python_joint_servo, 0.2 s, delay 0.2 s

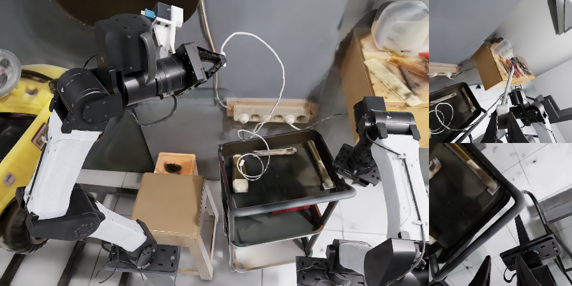R joints -1 65 72 -88 0 28, 182 -273 206, 15 0 -99, -48 -87 -7, 30. L joints -47 75 124 -63 -1 -47, 210 46 539, 67 -70 -24, -37 -60 70, 13. Camera -247 -16 887, 60 11 -79, 10 -99 -6
right.servo_j([-0.021, 1.139, 1.258, -1.543, 0.001, 0.490])
right.gripper.move(0.030)
left.servo_j([-0.826, 1.316, 2.167, -1.098, -0.016, -0.826])
left.gripper.move(0.013)

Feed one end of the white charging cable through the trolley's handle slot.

left.servo_j([-0.928, 1.366, 2.075, -0.933, -0.011, -0.931])
left.gripper.move(0.000)
